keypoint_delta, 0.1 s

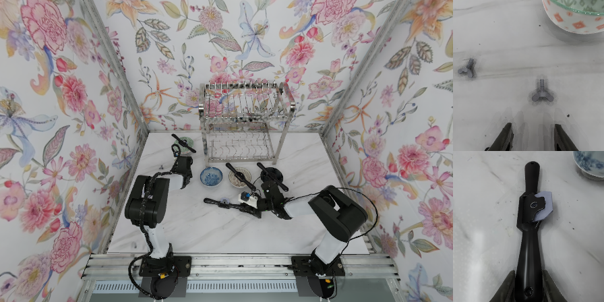R 83 874 355, -80 59 14, 17 -1 99, 26. L -243 860 549, -31 70 64, 93 8 36, 41. Camera 887, 1 78 63, 100 -1 0

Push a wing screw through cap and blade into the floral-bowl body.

R500500500505500525496500475 L502490521502475520510484524
